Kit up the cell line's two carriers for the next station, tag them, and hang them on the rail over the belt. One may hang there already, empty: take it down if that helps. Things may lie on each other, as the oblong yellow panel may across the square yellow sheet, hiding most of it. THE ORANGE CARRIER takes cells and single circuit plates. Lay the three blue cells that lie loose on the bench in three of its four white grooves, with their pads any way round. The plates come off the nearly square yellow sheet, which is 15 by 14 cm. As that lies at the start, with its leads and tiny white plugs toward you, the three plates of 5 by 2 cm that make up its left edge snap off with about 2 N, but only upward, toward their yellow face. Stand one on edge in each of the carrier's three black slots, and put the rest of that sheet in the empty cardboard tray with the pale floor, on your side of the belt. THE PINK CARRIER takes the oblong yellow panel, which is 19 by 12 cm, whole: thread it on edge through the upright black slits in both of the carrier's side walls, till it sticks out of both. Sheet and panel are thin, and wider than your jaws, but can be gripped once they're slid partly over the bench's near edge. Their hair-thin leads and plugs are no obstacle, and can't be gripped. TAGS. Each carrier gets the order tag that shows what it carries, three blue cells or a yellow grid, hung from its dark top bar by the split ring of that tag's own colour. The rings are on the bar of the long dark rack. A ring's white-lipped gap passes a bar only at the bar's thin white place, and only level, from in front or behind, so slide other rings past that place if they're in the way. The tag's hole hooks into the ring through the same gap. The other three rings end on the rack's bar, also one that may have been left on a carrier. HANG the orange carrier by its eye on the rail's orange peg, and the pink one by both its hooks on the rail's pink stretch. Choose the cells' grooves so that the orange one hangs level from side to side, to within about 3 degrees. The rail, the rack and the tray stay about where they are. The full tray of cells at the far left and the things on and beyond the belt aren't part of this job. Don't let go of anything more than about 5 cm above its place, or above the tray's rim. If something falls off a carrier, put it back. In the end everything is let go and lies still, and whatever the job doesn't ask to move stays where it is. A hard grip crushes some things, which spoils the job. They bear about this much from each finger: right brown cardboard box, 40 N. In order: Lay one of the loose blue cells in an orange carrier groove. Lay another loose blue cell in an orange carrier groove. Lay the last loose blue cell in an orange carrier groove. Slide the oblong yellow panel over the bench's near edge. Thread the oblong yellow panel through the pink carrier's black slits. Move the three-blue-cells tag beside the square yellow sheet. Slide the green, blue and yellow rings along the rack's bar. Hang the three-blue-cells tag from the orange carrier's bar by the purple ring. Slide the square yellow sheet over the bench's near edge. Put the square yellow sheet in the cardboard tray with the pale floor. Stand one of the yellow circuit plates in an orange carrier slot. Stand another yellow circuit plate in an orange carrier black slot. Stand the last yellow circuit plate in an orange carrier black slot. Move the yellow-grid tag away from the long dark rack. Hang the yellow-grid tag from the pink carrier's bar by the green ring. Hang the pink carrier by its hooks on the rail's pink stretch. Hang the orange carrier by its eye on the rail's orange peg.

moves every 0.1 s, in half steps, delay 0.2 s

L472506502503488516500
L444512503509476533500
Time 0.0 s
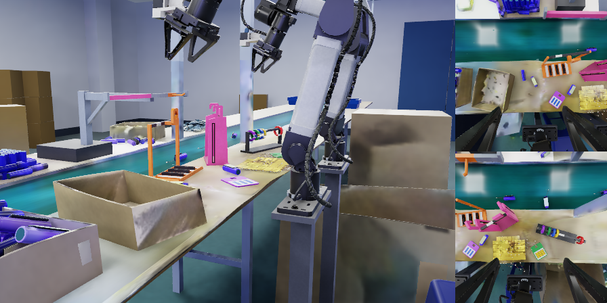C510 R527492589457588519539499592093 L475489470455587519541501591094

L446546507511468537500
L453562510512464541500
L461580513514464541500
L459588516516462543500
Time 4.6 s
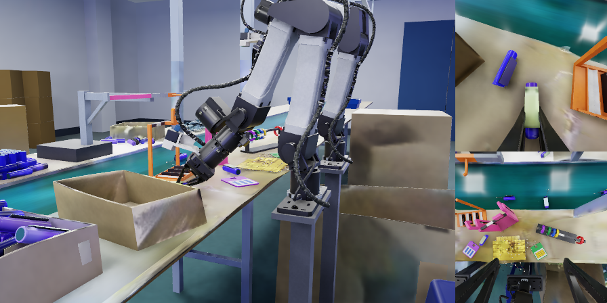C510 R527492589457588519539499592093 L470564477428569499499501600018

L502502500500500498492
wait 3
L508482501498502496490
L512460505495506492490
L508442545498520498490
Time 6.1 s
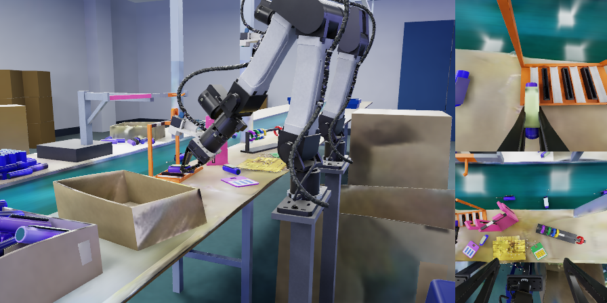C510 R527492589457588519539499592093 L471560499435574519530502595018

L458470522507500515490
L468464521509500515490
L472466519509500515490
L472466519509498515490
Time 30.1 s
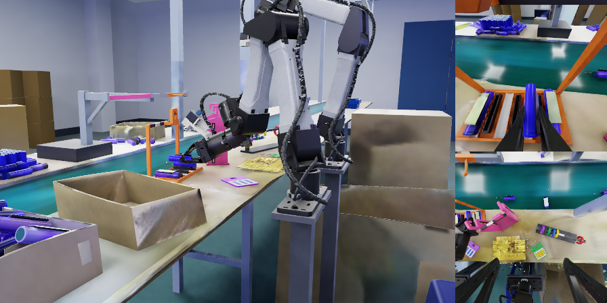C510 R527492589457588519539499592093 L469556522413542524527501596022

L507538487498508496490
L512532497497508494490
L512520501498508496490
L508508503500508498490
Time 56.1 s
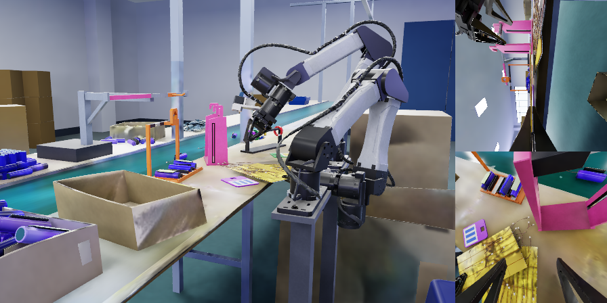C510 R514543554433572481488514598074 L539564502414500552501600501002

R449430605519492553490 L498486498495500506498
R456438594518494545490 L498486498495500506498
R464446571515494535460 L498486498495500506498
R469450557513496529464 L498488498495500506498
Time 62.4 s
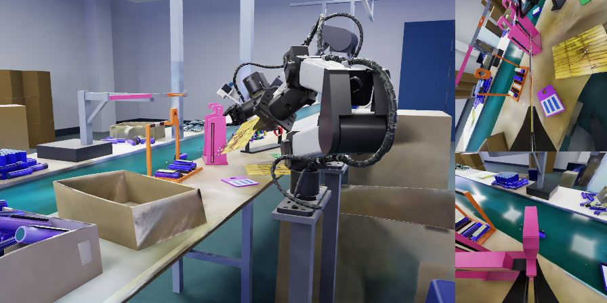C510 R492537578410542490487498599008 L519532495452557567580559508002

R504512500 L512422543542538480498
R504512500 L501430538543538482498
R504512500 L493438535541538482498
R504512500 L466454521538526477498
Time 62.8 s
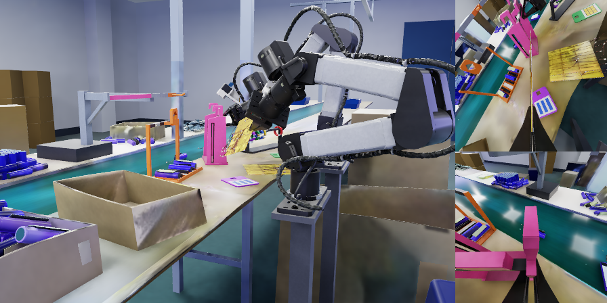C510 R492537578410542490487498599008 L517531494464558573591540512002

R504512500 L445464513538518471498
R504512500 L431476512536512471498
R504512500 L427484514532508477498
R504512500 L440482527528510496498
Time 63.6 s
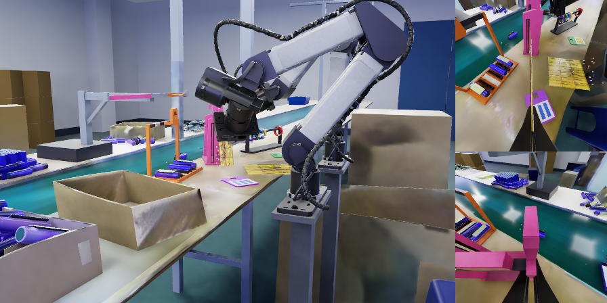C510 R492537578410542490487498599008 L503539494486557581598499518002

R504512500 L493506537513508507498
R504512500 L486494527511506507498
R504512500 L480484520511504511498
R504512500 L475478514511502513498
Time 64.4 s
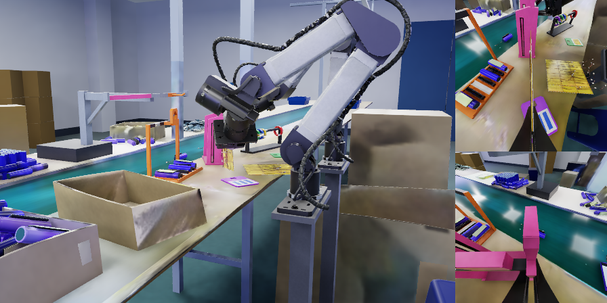C510 R492537578410542490487498599008 L504543499490555583599496514002

R504512500 L487482509509502509498
R504512500 L493486509506502505498
R504512500 L499490506
R504512500 L500494502
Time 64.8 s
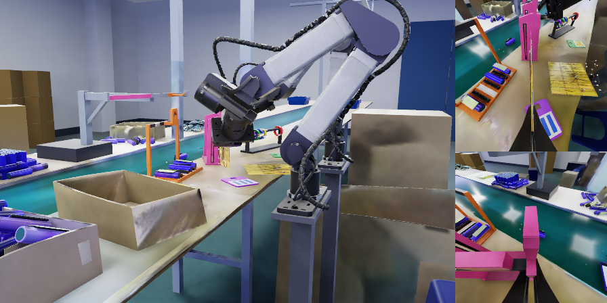C510 R492537578410542490487498599008 L502541500488552584599500514002

R504512500
R504512500
R506512499
R504512500
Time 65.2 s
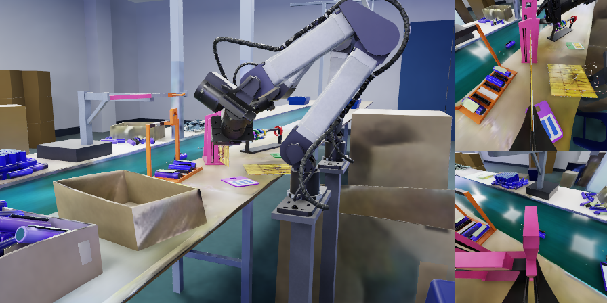C510 R492537578410542490487498599008 L503541500488551585599500514002

R504512500 L486500503498500504498
R504512500 L474502504497498508498
R504512500 L466504507497498508498
R504512500 L464502507497496508498
R504512500 L467500509497496508498
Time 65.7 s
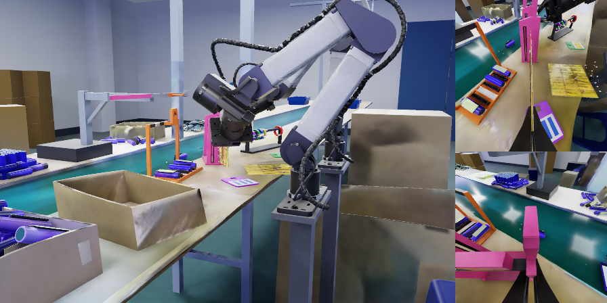C510 R492537578410542490487498599008 L501542501489551585599499513002

R504512500 L473498508497496508498
R504512500 L479498510497496506498
R504512500 L485498509497498506498
R504512500 L484498505496496504498
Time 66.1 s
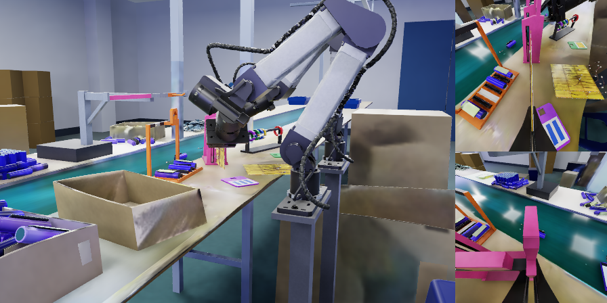C510 R492537578410542490487498599008 L499542502489551585599500513002

R504512500 L484498501496496504498
R504512500 L484498499494496505498
R504512500 L486498499494496505498
R504512500 L486500499494496505498
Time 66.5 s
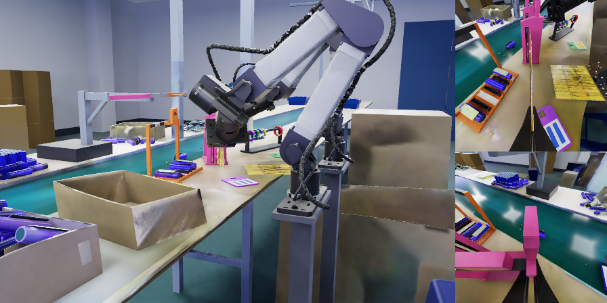C510 R492537578410542490487498599008 L499542503489551585599501512002

R504512500 L488502497496496504498
R504512500 L490502497496496504498
R504512500 L492500499
R504512500 L494500499
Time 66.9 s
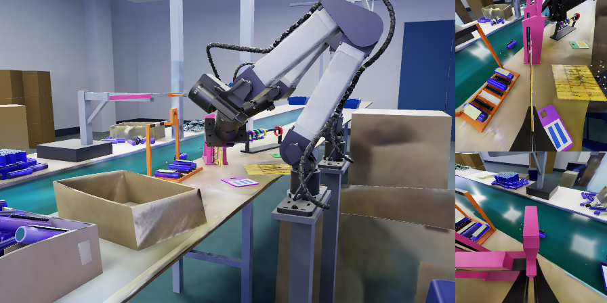C510 R492537578410542490487498599008 L498542503488552585599502513002

R504512500 L496498500
R504512500
R504512500
R506512499
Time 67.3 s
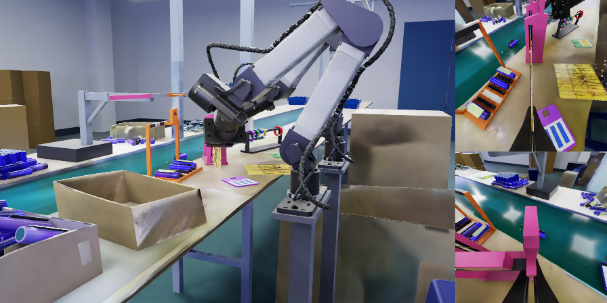C510 R492537578410542490487498599008 L497543503486553584599503514002

R506512499
R506512499
R504512500 L500498502
R504512500 L498498504500502498498
R504512500 L497498506
R504512500 L497500506
R504512500 L499502506500502496498
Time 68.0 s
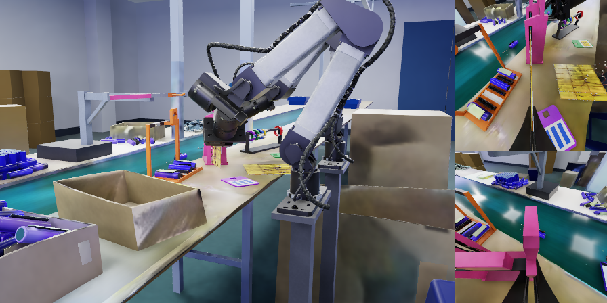C510 R492537578410542490487498599008 L497542504487552584599504513002

R506512499 L499502506
R506512499 L497502508500504496498
R504512500 L497502508
R504512500 L497502508
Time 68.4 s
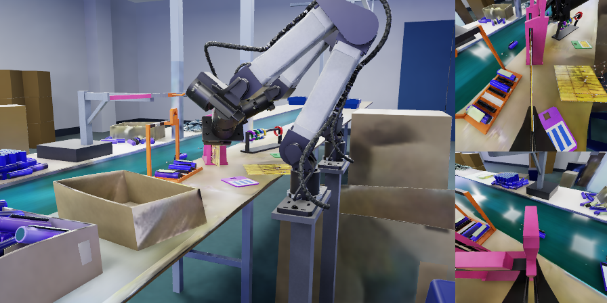C510 R492537578410542490487498599008 L496542505488553584599502512002

R504512500 L499502506500504498498
R504512500 L497500506
R506512499 L497500508498504496498
R506512499 L499502506
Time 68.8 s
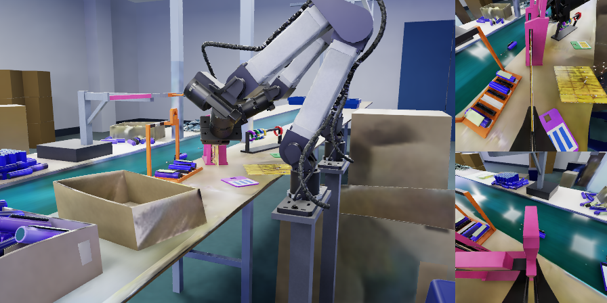C510 R492537578410542490487498599008 L496542506490553584599502511002

R504512500
R504512500 L504506498
R506512499 L504506498
R506512499 L504506498
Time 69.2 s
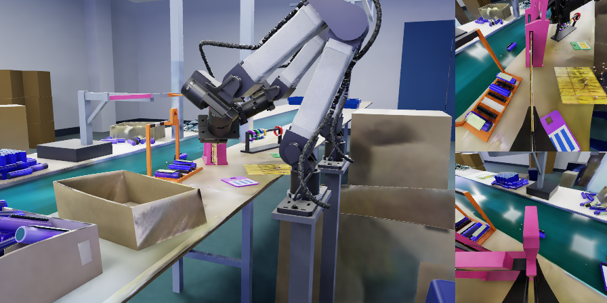C510 R492537578410542490487498599008 L495541507491553584600502510002

R506512499 L504506498
R504512500 L504506498
R506512499 L504504498
R506512499 L502502498
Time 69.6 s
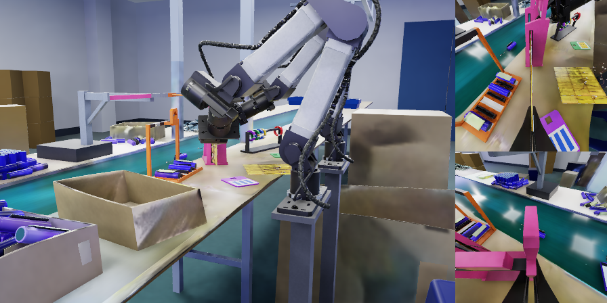C510 R492537578410542490487498599008 L495541507492554584600500510002

R504512500
R504512500
R504512500
R506512499
R506512499
R506512499
R504512500 L504502500
R504512500
R504512500
R504512500 L499492506505496506498
R504510500 L495480512509490511498
R504510500 L495484512515490515498
R504510500 L493488515517492515498
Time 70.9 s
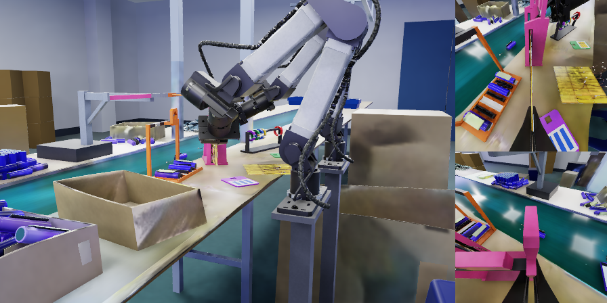C510 R492537578410542490487498599008 L496541507490553584599502511002

R504512500 L487494515521494514498
R504512500 L485494515523498514498
R504510500 L487500515521498512498
R504510500 L487504513521498510498
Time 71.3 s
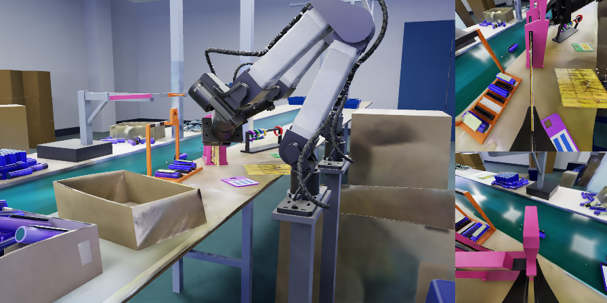C510 R492537578410542490487498599008 L496543508487549586599503513002

R504512500 L489504513517496507498
R504512500 L489504513515496507498
R506512499 L495502514512498505498
R506512499 L499506514508498501498
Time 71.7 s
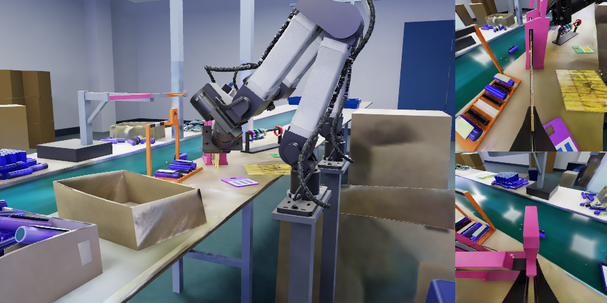C510 R492537578410542490487498599008 L496547509487544589599502513002

R506512499 L499502510506498501498
R504510500 L498500504
R504510500
R504510500
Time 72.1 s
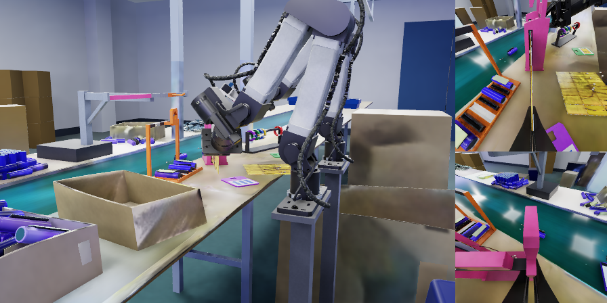C510 R492537578410542490487498599008 L496548511488542590599502513002

R506512499
R506512499
R504512500
R504512500 L498498502
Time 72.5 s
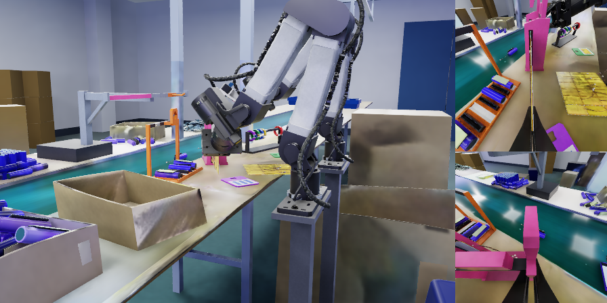C510 R492537578410542490487498599008 L496548511487541590599502513002

R506510499
R504510500
R504512500
R504510500
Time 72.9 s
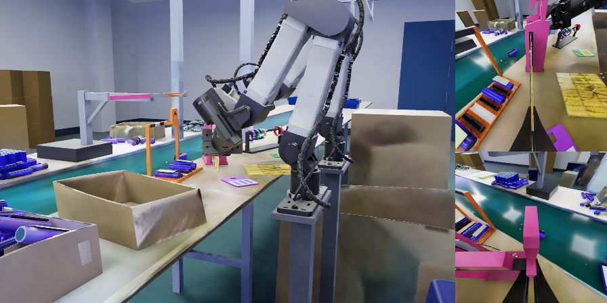C510 R492537578410542490487498599008 L496547511486540591599502514002

R506512499
R504510500 L493500509498496500498
R504512500 L486498521496494500498
R504512500 L485496529496494500498
R506510499 L479490534498494502498
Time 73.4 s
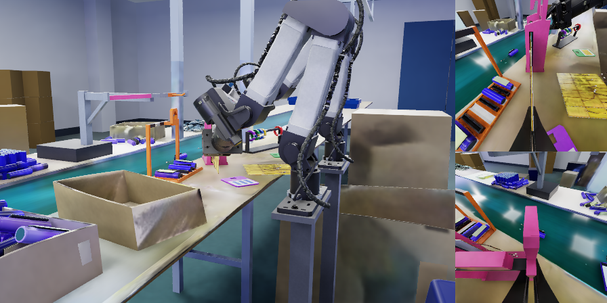C510 R492537578410542490487498599008 L496548512486541590599502514002

R504510500 L479492538498494500498
R504512500 L480492542498494500498
R504510500 L480492544496494500498
R506512499 L480492546496494500498
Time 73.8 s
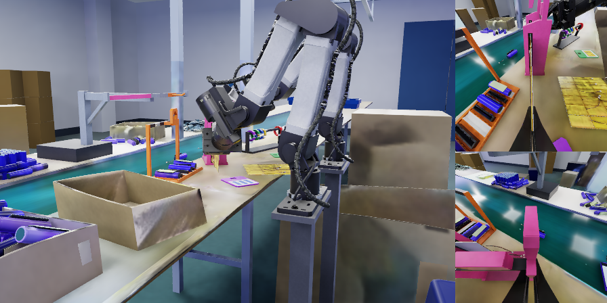C510 R492537578410542490487498599008 L496548518486542590599502514002

R506512499 L482494546496494500498
R504512500 L482494548
R504510500 L484494546498498500498
R504512500 L486494543
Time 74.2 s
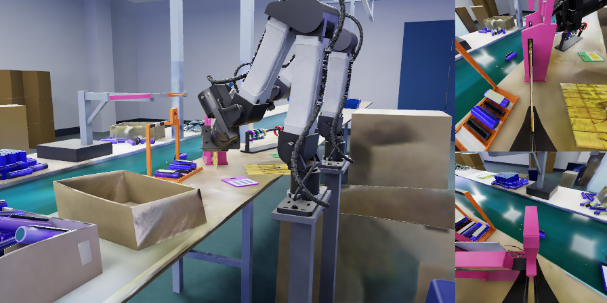C510 R492537578410542490487498599008 L494547527486543589599503515002

R506512499 L489494533
R504510500 L490494527
R504510500 L492494523
R504512500 L492494523500502500498
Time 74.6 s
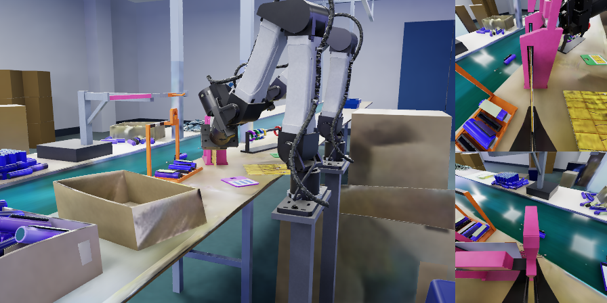C510 R492537578410542490487498599008 L494547531486544589599503515002

R506510499 L493494517
R504510500 L493494513
R506512499 L495494508
R506510499 L495494508
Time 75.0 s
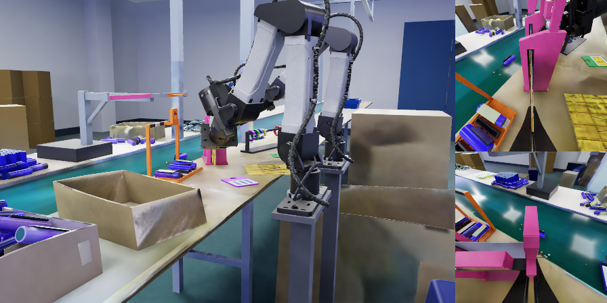C510 R492537578410542490487498599008 L493548533486544589599503515002

R504510500 L495494508
R504510500 L495494506
R506510499 L496494504
R506512499 L498494504
R504512500 L500496502
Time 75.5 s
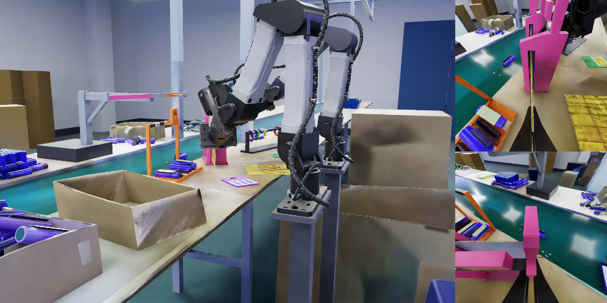C510 R492537578410542490487498599008 L493547534486544589599502514002

R504512500 L500496502
R506510499
R506510499
R504510500
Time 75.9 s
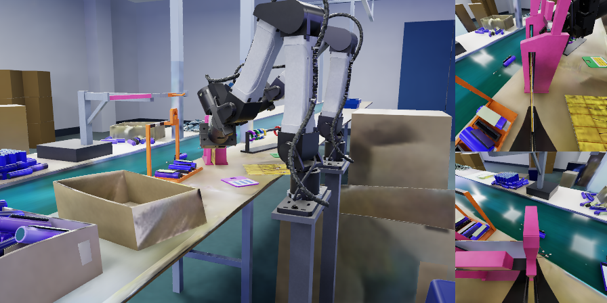C510 R492537578410542490487498599008 L493547534486545588599502514002

R504510500
R506512499 L498496504
R506512499 L497496508504500502498
R504512500 L495496512
R506512499 L495502512
R506510499 L493498515
R506512499 L493492515
R504512500 L493490515504500504498
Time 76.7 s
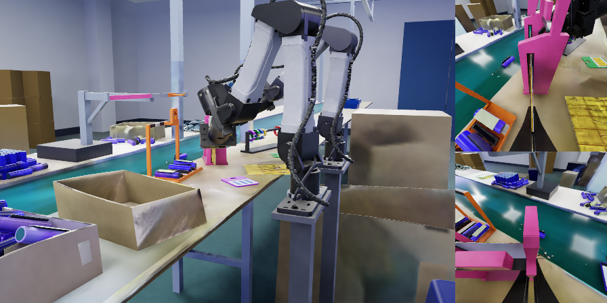C510 R492537578410542490487498599008 L493548535487544589599502513002

R504510500 L493488517506500505498
R504510500 L493488515508500505498
R506510499 L493490515510500505498
R506510497 L493488515510500505498
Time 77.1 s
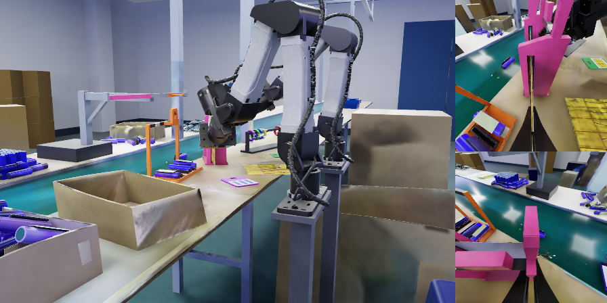C510 R492537579410543490488498599008 L493547536487544589599502513002

R506510497 L493488515510500505498
R506512495 L495490512510500505498
R505512494 L495490510512500505498
R503512492 L497496508508498503498
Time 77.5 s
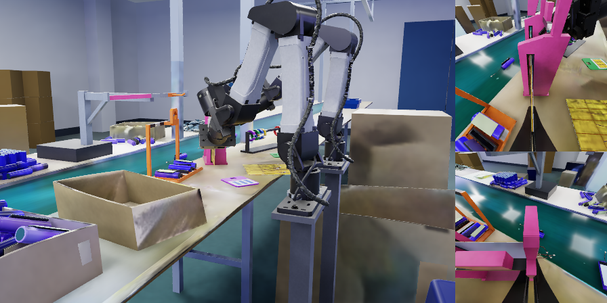C510 R492537580410543491489498599008 L493548537488543590599502513002

R503512492 L498504504506498501498
R505512490499496494493 L499504506
R505512490 L497504508502498502498
R505512490498496496493 L497498512
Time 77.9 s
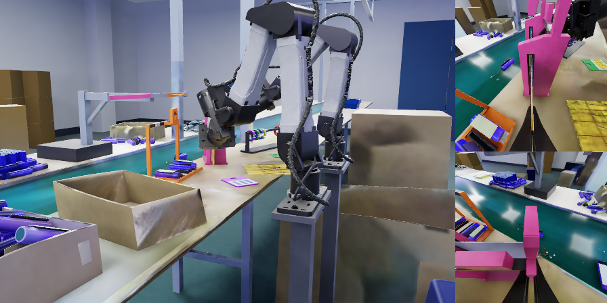C510 R492537580410543491489497599008 L492548537488541590599502513002

R505512490497496494493 L497492516
R505512490498496496493 L497492516
R505512488498496496493 L497494514
R505512488498496496493 L497494514
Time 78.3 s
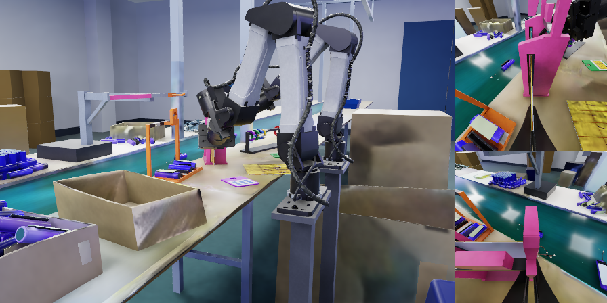C510 R492537580410543492490497599008 L492548538488542590599501513002

R505512486498496496493 L497494512
R505512486498496496493 L497494512
R505512486498496496493 L497494512
R505512486498496496493 L497494512
R505512486498496496493 L497494512
R505512486498496496493 L497494512
R505512486498496496493 L497494512
R505512486498496496493 L497494512
R505512486498496496493 L497494512
R505512486498496496493 L497494512
R505512486498496496493 L499498508498500502498
R505512486498496496493 L502502502496500500498
R505512486498496496493 L500498500496498502498
R505512486498494496493 L500496498
R505512486498494496493 L498494500
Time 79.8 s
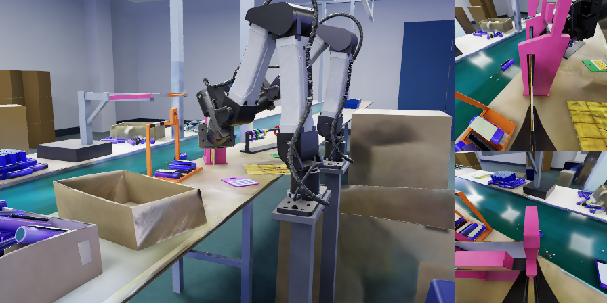C510 R492537580410543492490497599008 L492548538488542590599501513002

R505512486498494496493 L496492502
R505512486498494496493 L497490508
R505512486498494496493 L495486512501498506498
R505510486500494496493 L495486512503498506498
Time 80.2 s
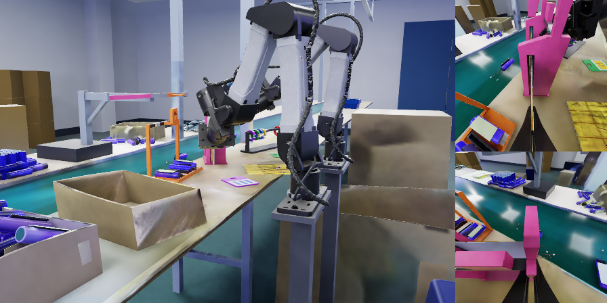C510 R492537580410543492490498600008 L492548538488543589599501513002

R505510484500494496493 L495486514505498506498
R505510486498494496493 L495486514507498507498
R505512486498494496493 L495488514509498507498
R505510486498494496493 L495488514511498507498
R505510484498494496493 L495488514511498507498
R505512484498494496493 L495490512511498507498
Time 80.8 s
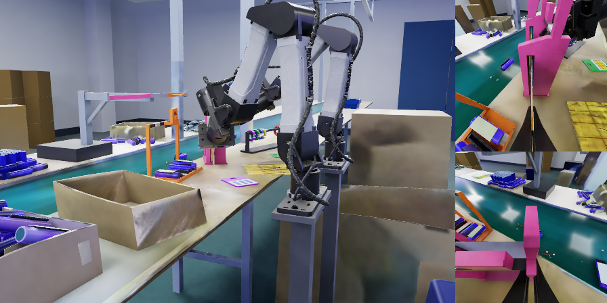C510 R492537581410543493491497600008 L492548538488543589599501513002

R505512484498494496493 L497492512511498507498
R504512482498494496493 L499498510508498505498
R504512482498494496493 L499504508506498503498
R504512482497494494493 L499504510504498502498
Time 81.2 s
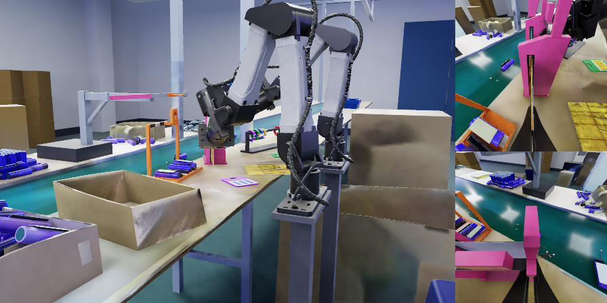C510 R492537581410543493491497600008 L492548539488542590599501513002

R504514482497494494493 L499502512500498502498
R506514479495492494493 L499498516
R506514479495492494493 L498492520500498504498
R506514479495492494493 L498492520
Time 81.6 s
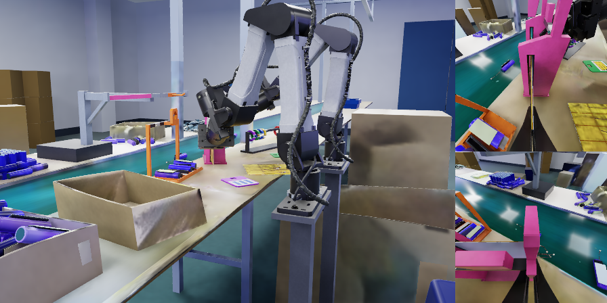C510 R492537581410543493491496600008 L492548539488541590599501513002

R504514480495492494493 L498492518
R504514478495492494493 L497494516
R504514476495492494493 L497494516
R504514476495492494493 L497494516
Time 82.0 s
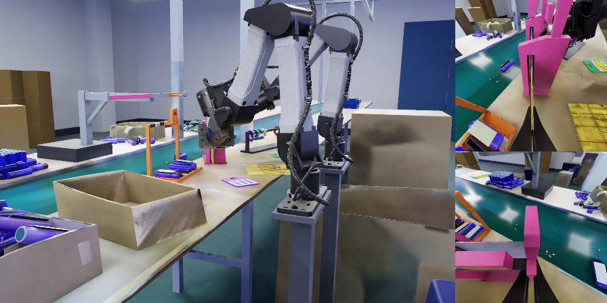C510 R492537582410543494492496600008 L492548539488542590599501513002

R504514476495492494493 L497492516
R504514476495492494493 L499494516
R504514476495492494493 L499494516
R504514476495492494493 L497492516
R504512476495492494493 L499494516
R504514476495492494493 L499494516
R504514476495492494493 L499494516
R504514476495492494493 L499494516
R504514476495492494493 L501498510498500502498
R504514476495492494493 L502502504496500500498
R504512476495492494493 L502500502
R504512476495490494493 L502498498494498501498
R504512476496490496493 L500496500494498503498
R504512476496490496493 L498494500494496503498
R504512476495490494493 L498492504498498502498
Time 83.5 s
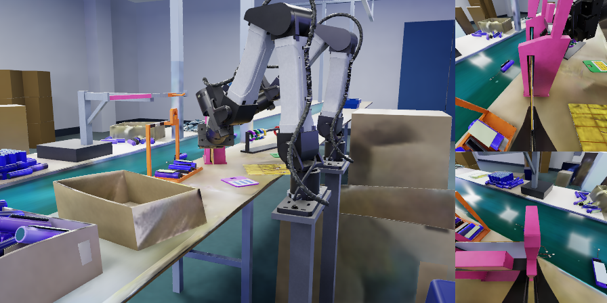C510 R492537582410543494492496600008 L492547540488543590599501512002

R504512476495490494493 L499490510
R504512474496490496493 L497490512502498504498
R504512476496490496493 L497488514503498506498
R504512474496490496493 L497488514505498506498
